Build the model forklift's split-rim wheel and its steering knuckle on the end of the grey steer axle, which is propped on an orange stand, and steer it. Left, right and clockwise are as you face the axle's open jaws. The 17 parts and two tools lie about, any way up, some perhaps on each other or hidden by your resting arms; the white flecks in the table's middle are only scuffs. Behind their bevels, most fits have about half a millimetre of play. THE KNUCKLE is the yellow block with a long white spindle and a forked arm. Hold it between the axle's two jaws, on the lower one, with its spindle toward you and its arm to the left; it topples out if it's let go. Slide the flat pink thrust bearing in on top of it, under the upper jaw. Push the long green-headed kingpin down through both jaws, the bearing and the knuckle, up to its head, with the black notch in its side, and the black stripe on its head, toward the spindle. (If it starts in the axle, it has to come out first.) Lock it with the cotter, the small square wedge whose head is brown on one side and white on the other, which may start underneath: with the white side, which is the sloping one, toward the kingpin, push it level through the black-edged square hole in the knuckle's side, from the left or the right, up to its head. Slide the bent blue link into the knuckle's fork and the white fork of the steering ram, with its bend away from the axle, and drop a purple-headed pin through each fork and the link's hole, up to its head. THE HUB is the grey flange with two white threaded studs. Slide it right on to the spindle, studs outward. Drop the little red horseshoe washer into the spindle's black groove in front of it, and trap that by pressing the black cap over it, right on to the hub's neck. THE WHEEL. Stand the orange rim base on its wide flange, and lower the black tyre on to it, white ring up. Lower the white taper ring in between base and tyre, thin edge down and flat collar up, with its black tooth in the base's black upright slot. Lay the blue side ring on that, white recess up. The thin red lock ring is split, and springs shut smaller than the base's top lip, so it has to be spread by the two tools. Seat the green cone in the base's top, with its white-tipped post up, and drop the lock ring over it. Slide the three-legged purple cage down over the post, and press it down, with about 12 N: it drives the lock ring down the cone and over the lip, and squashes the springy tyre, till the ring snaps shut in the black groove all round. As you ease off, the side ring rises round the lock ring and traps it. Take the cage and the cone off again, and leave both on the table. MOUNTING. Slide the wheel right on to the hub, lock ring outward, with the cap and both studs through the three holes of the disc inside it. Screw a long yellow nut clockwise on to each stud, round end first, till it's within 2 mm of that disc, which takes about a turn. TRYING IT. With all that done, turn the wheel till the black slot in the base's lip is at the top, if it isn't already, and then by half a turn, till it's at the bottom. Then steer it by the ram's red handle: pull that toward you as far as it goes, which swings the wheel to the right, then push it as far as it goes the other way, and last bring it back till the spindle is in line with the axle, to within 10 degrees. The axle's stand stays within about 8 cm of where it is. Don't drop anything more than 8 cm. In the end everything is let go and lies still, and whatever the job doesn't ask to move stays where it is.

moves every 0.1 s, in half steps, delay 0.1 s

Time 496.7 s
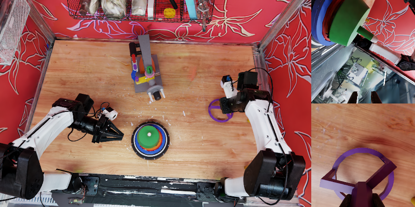C568 R577704327496596527597497523026 L470683288592528473537417541014

R501498492
R499494496
R497492500
R498492504
R499494506
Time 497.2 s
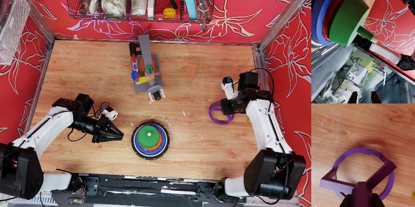C568 R577704325496597524597499522026 L470683288592528473537417541014

R498496504
R497496502
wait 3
R498510501
R497518502
R497526502
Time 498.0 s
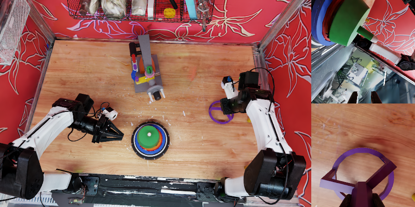C568 R577704325495597525597499523026 L470683288592528473537417541014

R497532500
R496534495
R496534495
R498532497
R498534497
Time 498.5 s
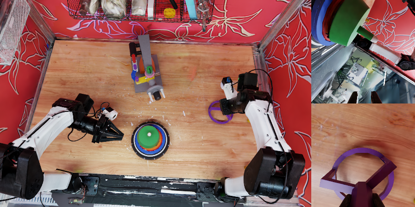C568 R577706326495597526597499523026 L470683288592528473537417541014

R498532497
R499526496
R499520496
R498518494
R498518494
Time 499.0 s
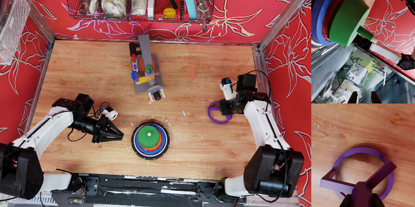C568 R577708326495596526597498523026 L470683288592528473537417541014

R497518492
R498514494
R498508497
hold
hold
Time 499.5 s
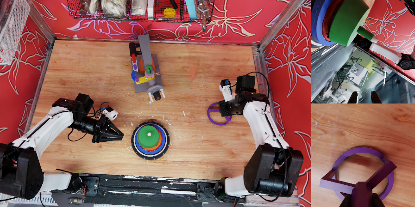C568 R577710326495597525597499523026 L470683288592528473537417541014

hold
R499502498500500500524
R499502498500498500524
R500500497500500500521
R499500498
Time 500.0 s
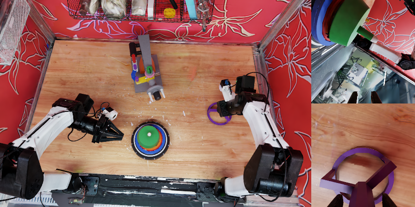C568 R577711326495597525597499523048 L470683288592528473537417541014

R500500497
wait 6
R504478495 L506502498513508500500
R506458488 L512502499528516501500
R506438485 L517504499541524501500
R506418485 L520506500550528503500
R507430492 L518508501554528502500
R505454494 L517510502555528503500
